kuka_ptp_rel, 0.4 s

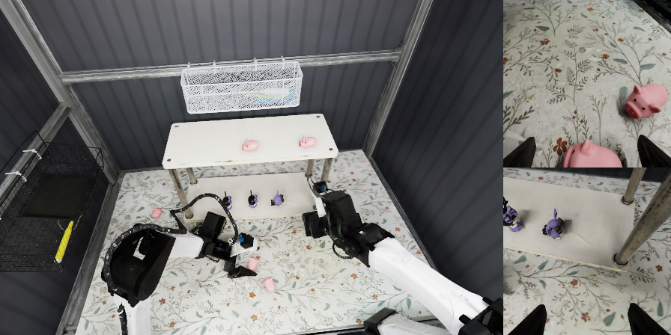R joints 22 63 44 -21 9 7, 320 -203 175, 75 14 -65, 18 -98 0, 71. L joints -30 114 54 -1 57 56, 264 -5 29, -18 -86 -48, -98 20 2, 85. Camera -120 10 874, 69 -4 -72, -10 -99 -4

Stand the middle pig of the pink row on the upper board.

R: GRIP(71.5)
L: PTP_REL {A1 -0.01, A2 -0.03, A3 0.00, A4 -0.09, A5 0.10, A6 -0.05}
L: GRIP(72.5)
